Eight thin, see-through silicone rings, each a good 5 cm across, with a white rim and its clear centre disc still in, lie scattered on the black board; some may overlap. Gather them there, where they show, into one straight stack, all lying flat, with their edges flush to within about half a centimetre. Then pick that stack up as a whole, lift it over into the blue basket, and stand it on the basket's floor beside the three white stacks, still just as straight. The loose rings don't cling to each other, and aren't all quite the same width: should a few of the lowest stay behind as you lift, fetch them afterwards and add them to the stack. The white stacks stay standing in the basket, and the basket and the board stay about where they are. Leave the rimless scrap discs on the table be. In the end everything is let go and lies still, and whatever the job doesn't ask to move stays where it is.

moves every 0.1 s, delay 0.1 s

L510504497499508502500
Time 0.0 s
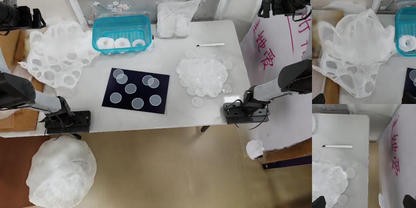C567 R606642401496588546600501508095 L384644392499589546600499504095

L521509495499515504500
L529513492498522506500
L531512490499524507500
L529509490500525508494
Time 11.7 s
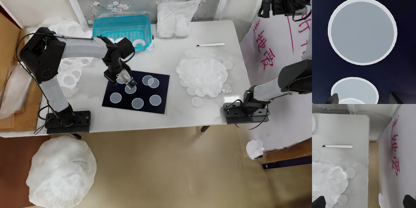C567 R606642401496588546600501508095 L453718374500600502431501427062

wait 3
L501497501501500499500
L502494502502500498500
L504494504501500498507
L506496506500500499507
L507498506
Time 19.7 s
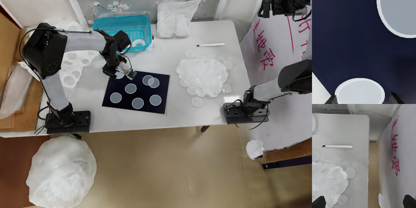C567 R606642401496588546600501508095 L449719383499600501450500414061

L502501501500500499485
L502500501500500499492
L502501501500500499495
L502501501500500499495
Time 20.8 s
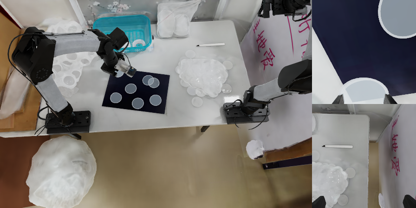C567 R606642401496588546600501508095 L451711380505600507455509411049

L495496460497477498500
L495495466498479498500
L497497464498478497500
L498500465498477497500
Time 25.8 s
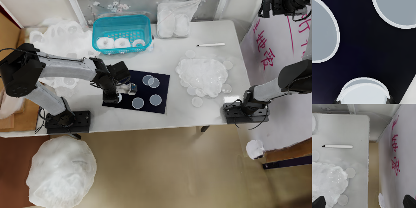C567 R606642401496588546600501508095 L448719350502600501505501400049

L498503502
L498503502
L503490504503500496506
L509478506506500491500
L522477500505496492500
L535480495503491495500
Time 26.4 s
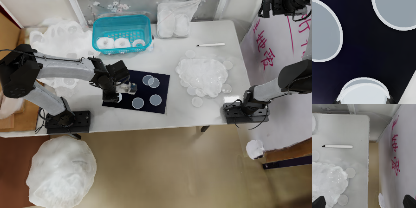C567 R606642401496588546600501508095 L450717350506600503505503400049

L534488493500489499500
L536493492499486501500
L534495491499484501500
L532495492499485502500
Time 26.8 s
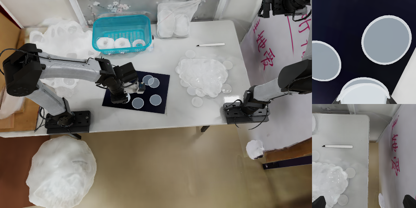C567 R606642401496588546600501508095 L461714347508600503512502401049

L530496492499486501500
L524497495499487501500
L521498496499488501500
L517498497499490501500
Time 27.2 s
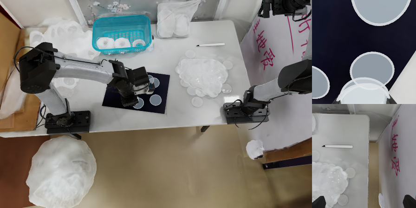C567 R606642401496588546600501508095 L470714344507600502524501403049

L515498497499492501500
L513497497500494501500
L511497498500495501500
L507499499500497501500
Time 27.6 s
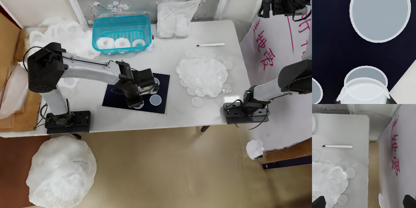C567 R606642401496588546600501508095 L474715343505600502530500405049

L503501500500498502500
L500503501500499503500
L500503501500499503500
hold
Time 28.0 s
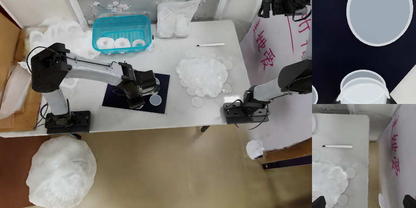C567 R606642401496588546600501508095 L474717343503600501532500405049

L503498501
L503496501
L503496501
L504496502
L503496502
L503496502
L503496502
L503496502
L503496502
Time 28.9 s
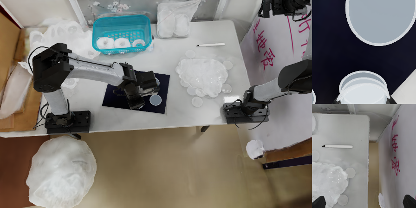C567 R606642401496588546600501508095 L474718342502600501533500405049

L503497502
L501499501
hold
hold
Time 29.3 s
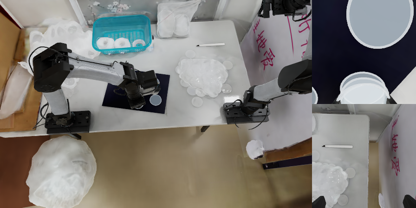C567 R606642401496588546600501508095 L475717343502600501533500405049

hold
L500502501500500501517
L500504501500500501517
L500505501500500501510
L501505500
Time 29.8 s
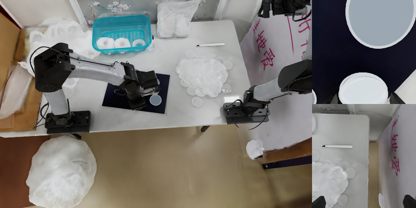C567 R606642401496588546600501508095 L475718343501600500533500405065

L501505500500500501500
L501506500
L501506501
L500500500
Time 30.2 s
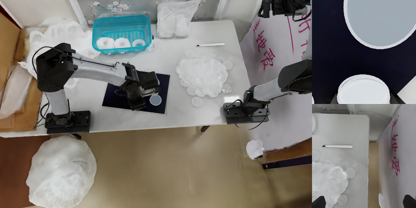C567 R606642401496588546600501508095 L474719342499600500533500406065

hold
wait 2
L500500500500500500479
L500500500500500500479
L500500500500500500489
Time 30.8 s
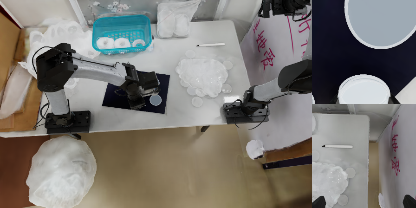C567 R606642401496588546600501508095 L474719343499600500533501406052

L500500500500500500495
L500500500500500500495
L500500500500500500495
L504489501501500496505
L508477502502500492500
L523476504502500492500
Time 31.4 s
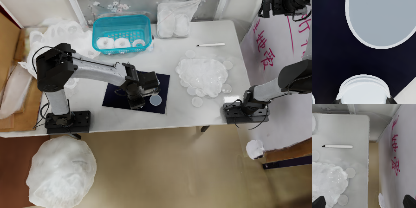C567 R606642401496588546600501508095 L474718343500600500533501406049

L537477505501500494500
L544484506501500496500
L538497504
L523505501499500504500
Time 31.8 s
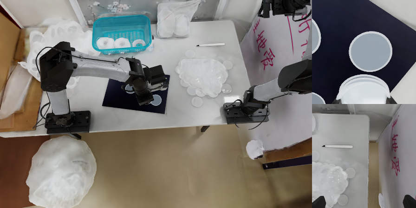C567 R606642401496588546600501508095 L487712345508600503533500406049

L517506501499500505500
L515503501499500503500
L513502501
L510501500
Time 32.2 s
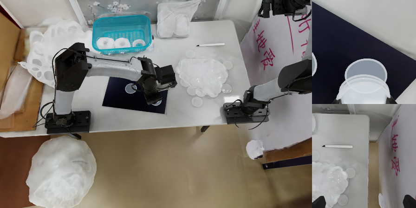C567 R606642401496588546600501508095 L494714346505600502533500406049

L509501500
L506501499
L502504499500500502500
L499506499500500503500
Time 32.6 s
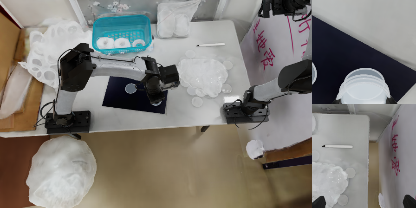C567 R606642401496588546600501508095 L496714347505600502533500406049

L498509499500500504500
L498508499500500503500
L499505499
hold
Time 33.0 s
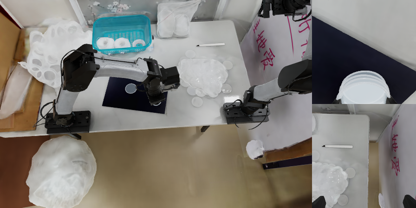C567 R606642401496588546600501508095 L496716346502600501533500406049

hold
hold
L501502500500500501516
L501504501500500501516
L502506501500500500511
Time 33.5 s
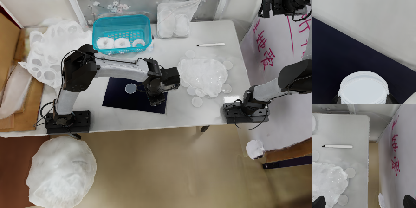C567 R606642401496588546600501508095 L496717346501600501533500406059

L502506501
L501506501500500500500
L501507501
L500508501500500501500
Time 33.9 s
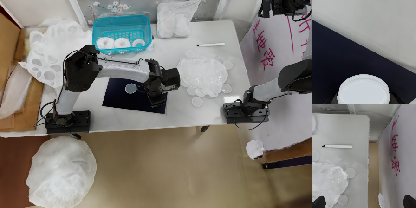C567 R606642401496588546600501508095 L496718346501600501533500406064

L499508501
L499509500500500502500
L500500500500500500500
hold
hold
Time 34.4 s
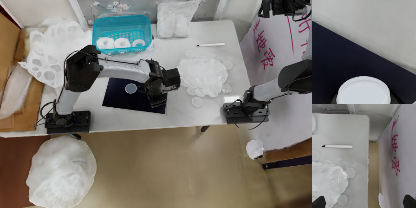C567 R606642401496588546600501508095 L496719346500600501533501406064

hold
L500500500500500500479
L500500500500500500479
L500500500500500500488
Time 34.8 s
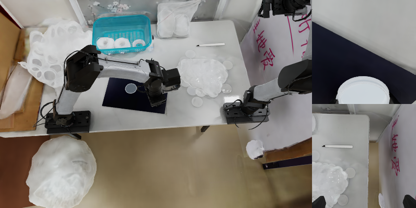C567 R606642401496588546600501508095 L496719346500600500533500406052

L500500501500500500495
L500500500500500500495
L500500500500500500495
L503488501501500496505
L507476502502500493500
L505475513502508494500
L504475525502516494500
L503478535502523496500
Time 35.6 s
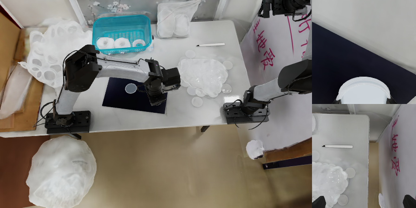C567 R606642401496588546600501508095 L497717347502600501530500405049

L501481542502526497500
L499486541502529498500
L498493534502529500500
L496498524501524502500
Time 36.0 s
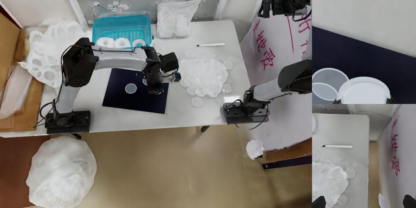C567 R606642401496588546600501508095 L497713359505600502510502400049

L497502520501521502500
L496503518501519502500
L497502518501517502500
L498501517501514501500
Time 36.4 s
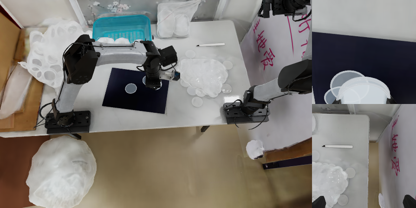C567 R606642401496588546600501508095 L496713365504600502491503400049

L499501515501512501500
L498501510500509501500
L498503507500506501500
L497505504499504502500
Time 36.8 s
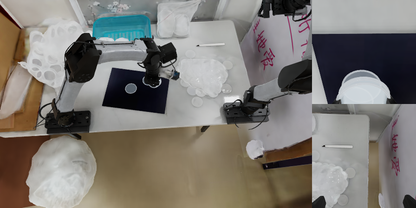C567 R606642401496588546600501508095 L495714369503600503481504402049

L497507503499502502500
L497508503
L497505503
L498502504
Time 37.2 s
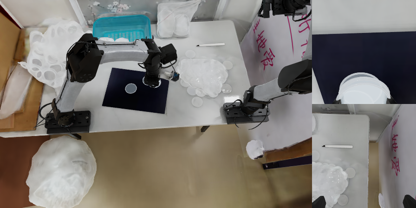C567 R606642401496588546600501508095 L495716369502600502479503402049

L498501504
L498501504
L498501504
L498501504
L499501503
L499501501
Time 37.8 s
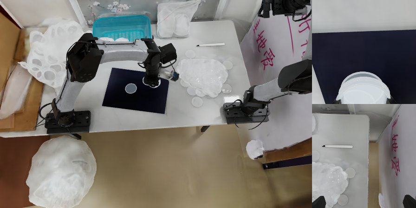C567 R606642401496588546600501508095 L495716369502600502479502402049

hold
hold
hold
L501504500499501500517
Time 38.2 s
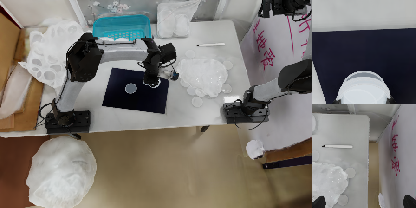C567 R606642401496588546600501508095 L494716370502600502479502402049

L501506499499501501517
L501509499499500501511
L502510499
L502508500
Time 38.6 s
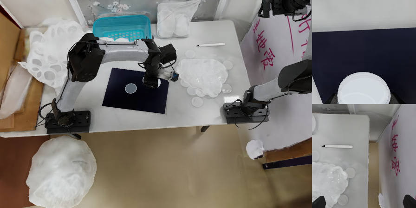C567 R606642401496588546600501508095 L494718370500600502478502402065

L502507499499500500500
L500507499
L499509498498500502500
L498510498498500502500
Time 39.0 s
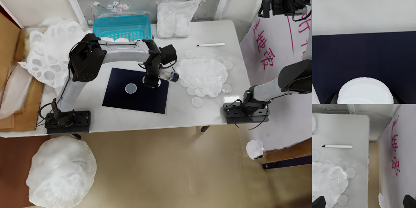C567 R606642401496588546600501508095 L495719370501600502478502402065

L500500500500500500500
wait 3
L500500500500500500478
L500500500500500500478
L500500500500500500488
L500500500500500500495
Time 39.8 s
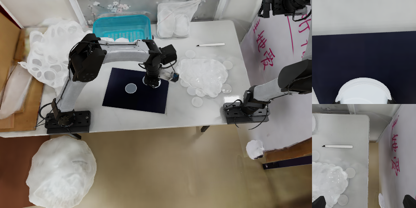C567 R606642401496588546600501508095 L495719370501600502478502402049

L500500500500500500495
L500500500500500500495
L503489502501500497505
L506478503503500494500
L502477504502492495500
L498476506502484495500
L493477507501477496500
L489480508500473497500
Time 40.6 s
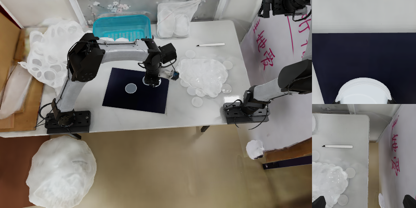C567 R606642401496588546600501508095 L495717371502600502484503401049

L487486507500472498500
L487489506499471498500
L488492504499472498500
L492491504500474497500
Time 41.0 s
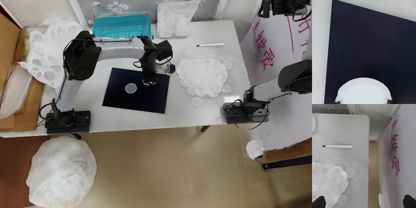C567 R606642401496588546600501508095 L490717373501600502510502400049

L496490504501478496500
L500490502501484496500
L502492501501490497500
L502494500501494498500
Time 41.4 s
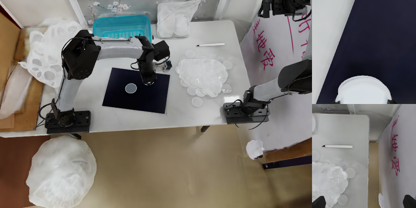C567 R606642401496588546600501508095 L488718373499600501528501404049

L501495500500496499500
L500494500500497499500
L501494500
L501494500
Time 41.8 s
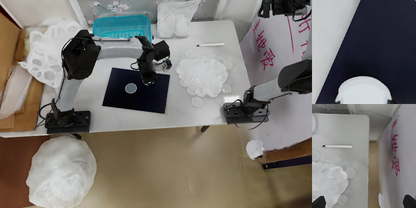C567 R606642401496588546600501508095 L488718373500600501530501405049

L501494500
L501494500
L500494500
L500494500
L501494500
L501495500
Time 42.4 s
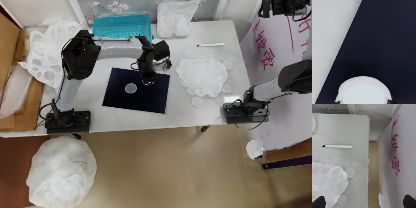C567 R606642401496588546600501508095 L488718373500600501531501405049

L501495500
L501494500
L500495500
L501494500
L501494500
L500495500
L501495500
L501494500
L501494500
L501495500
L501495500
L501494500
L501494500
L501494500
L501495500
L501494500
L501497500500500499516
L501499500500500499516
L501501500500500499511
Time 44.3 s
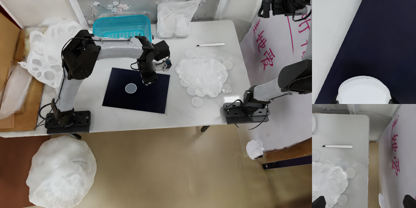C567 R606642401496588546600501508095 L488718373499600501532501405059

L501503500
L501505500500500500500
L500507500
L499508499499500501500
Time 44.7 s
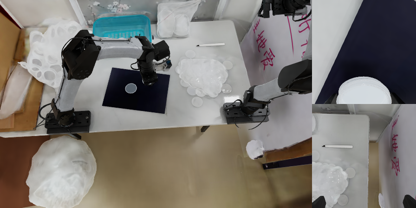C567 R606642401496588546600501508095 L488718373500600501532501405064

L498510499
L497512498498500503500
L496514498498500503500
L496516497498500504500
L496515497498500504500
L500500500500500500500
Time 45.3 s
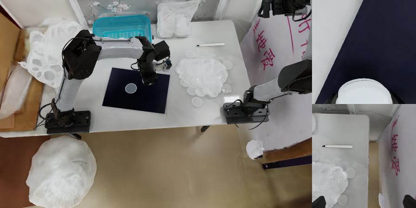C567 R606642401496588546600501508095 L488719373500600501532501405064

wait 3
L500501500500500500479
L500501500500500500479
L500501500500500500488
L500501500500500500493
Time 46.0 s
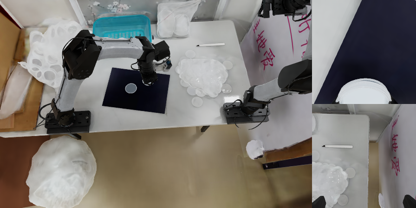C567 R606642401496588546600501508095 L488719373500600500532501405050

L500501500500500500493
L499501501500500500493
L503487502502500497490
L507473504504500493490
L493470498504493493504
L479468491503487494500
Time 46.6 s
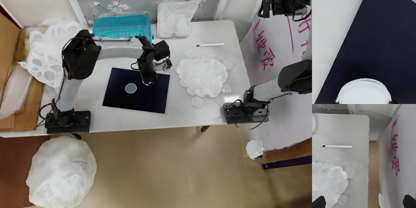C567 R606642401496588546600501508095 L488717373501600501532501405050

L475476489501485496490
L472487488500482497490
L471497488500481498504
L471500487500482499500
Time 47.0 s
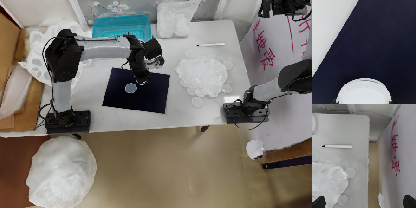C567 R606642401496588546600501508095 L480711369503600503545501411050

L478500490500484497490
L485500494501485496490
L487502495501487496504
L490502496501489497500
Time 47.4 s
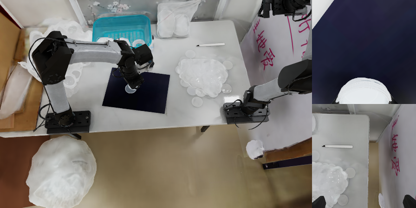C567 R606642401496588546600501508095 L471713364502600502558500419050

L493501497501491497490
L495500498501492496490
L496499498501494497504
L498500499501496498500
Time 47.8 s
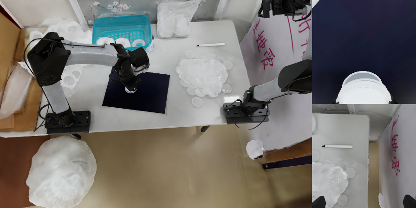C567 R606642401496588546600501508095 L467715363502600502565500424050

L500502499500498499490
L499504499
L498505498499499501504
L498505498
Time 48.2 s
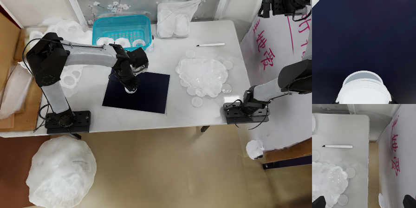C567 R606642401496588546600501508095 L467715363503600502567500426050

L498504498499500501490
L498504498
L498504498499500501504
L498504498
